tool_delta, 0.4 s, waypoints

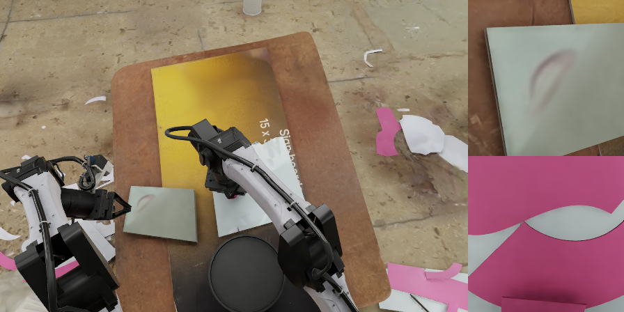R -8 796 439, 9 97 22, 98 -6 -17, 41. L -281 782 373, 55 79 27, 84 -50 -22, 53. Camera 1038, 0 83 56, 100 0 0

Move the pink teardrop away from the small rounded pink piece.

R492545487500498556496 L500500500500500500501
